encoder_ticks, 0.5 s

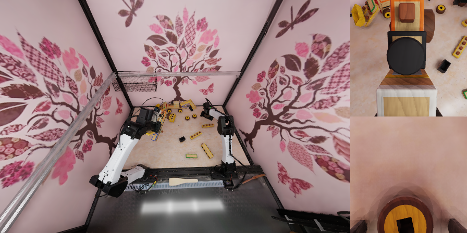R joints 5 138 109 -37 18 32, 557 -311 16, 41 -27 -87, -53 -85 1, 87. L joints -24 65 86 -67 1 0, 256 181 318, 61 -29 -74, -43 -90 0, 31. Camera -140 80 871, 64 -3 -77, -4 -100 0
2102,3619,3292,1625,2252,2414,87,1771,2789,3023,1280,2055,2047,31

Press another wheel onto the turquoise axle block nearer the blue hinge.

2098,3621,3299,1632,2242,2402,88,1771,2789,3023,1280,2055,2047,0
